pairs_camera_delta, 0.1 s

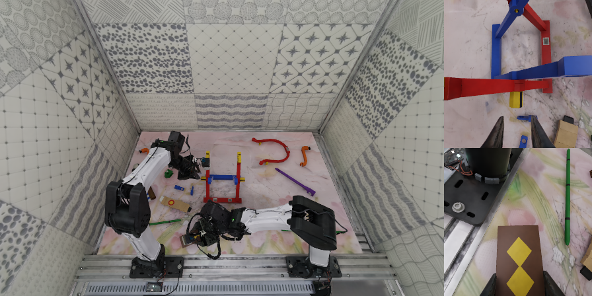R -108 360 777, -70 51 49, -37 -86 36, 46. L -110 118 853, 51 49 71, -4 83 -55, 30. Camera 881, 0 -64 -77

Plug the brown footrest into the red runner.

R: position x=-3 y=-11 z=-12 rotation rx=+1.0 ry=-1.8 rz=+1.5 grip=-46 | L: position x=+0 y=+0 z=+0 rotation rx=+0.0 ry=-0.1 rz=+0.0 grip=+1
